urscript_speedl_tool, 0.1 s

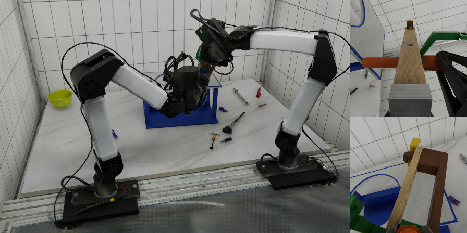R 124 375 1115, -12 41 90, 97 23 2, 23. L 90 424 1026, 28 0 96, 25 -97 -7, 24. Camera 685, 0 49 87, 100 0 0

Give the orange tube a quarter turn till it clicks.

speedl(in_tool([0.001, 0.002, 0.000, -0.57, -0.02, 0.32]), a=5) # right
rq_move(255) # right
speedl(in_tool([0.000, 0.000, 0.000, 0.00, 0.00, 0.00]), a=5) # left
rq_move(255) # left
